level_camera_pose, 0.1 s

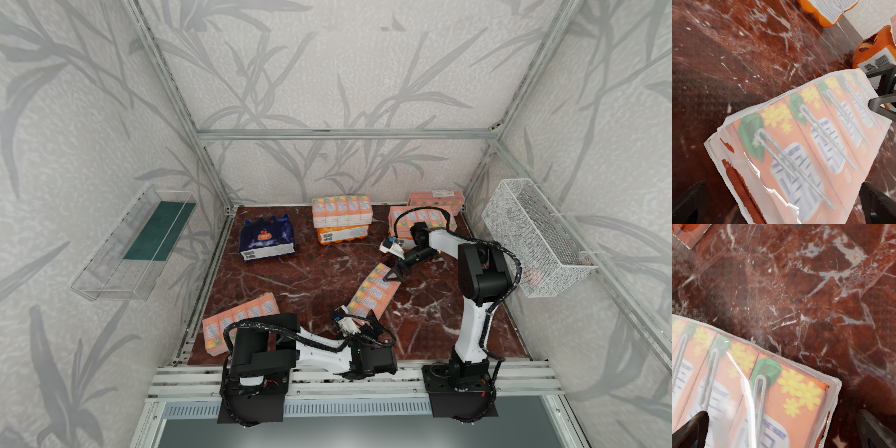R 184 839 462, -75 65 -13, 20 40 89, 93. L 72 830 278, 12 51 85, 76 -60 25, 93. Camera 901, -1 77 64, 100 1 0
R546710366425565487520540589093 L518708319512551585576440525093

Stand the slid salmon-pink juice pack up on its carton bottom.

R547710365426566487522542588093 L516708320510550586578443524093
